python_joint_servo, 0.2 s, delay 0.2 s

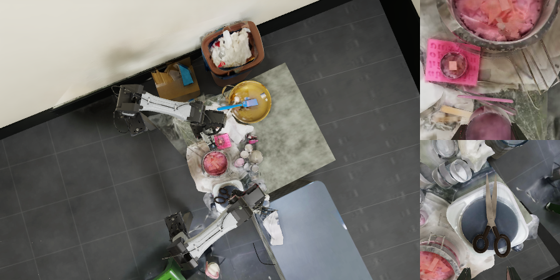R joints 15 96 90 -82 3 52, 298 -240 177, 4 -5 -100, -60 -80 2, 32. L joints -32 103 79 -55 17 54, 286 73 105, -1 -33 -94, -100 -3 2, 36. Camera 253 -49 1489, 3 7 -100, 92 -38 0
right.servo_j([0.262, 1.680, 1.564, -1.426, 0.061, 0.904])
right.gripper.move(0.032)
left.servo_j([-0.564, 1.799, 1.371, -0.968, 0.288, 0.945])
left.gripper.move(0.036)

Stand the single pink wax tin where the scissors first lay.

left.servo_j([-0.398, 1.342, 0.895, -0.952, 0.312, 1.118])
left.gripper.move(0.000)
